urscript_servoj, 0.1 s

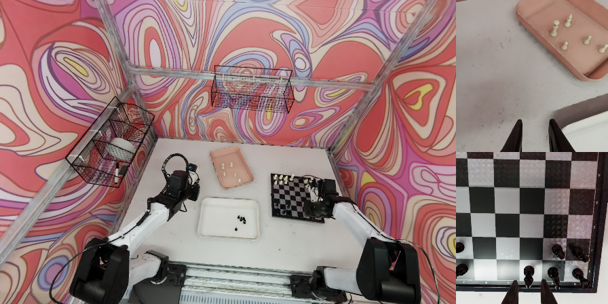R joints -2 80 45 -37 0 -1, 286 -317 67, 32 -1 -95, -4 -100 -1, 19. L joints -14 69 36 -8 0 1, 336 218 134, 73 -19 -66, -25 -97 0, 22. Camera -93 53 882, 65 3 -76, 7 -100 3
servoj([-0.0424, 1.3976, 0.7911, -0.6407, 0.0002, -0.0118]) # right
rq_move(201) # right
servoj([-0.2467, 1.2031, 0.6317, -0.1411, 0.0056, 0.0106]) # left
rq_move(192) # left

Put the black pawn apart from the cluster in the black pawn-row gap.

servoj([0.0592, 1.3096, 0.8682, -0.8000, 0.0063, 0.0036]) # right
rq_move(202) # right
rq_move(191) # left
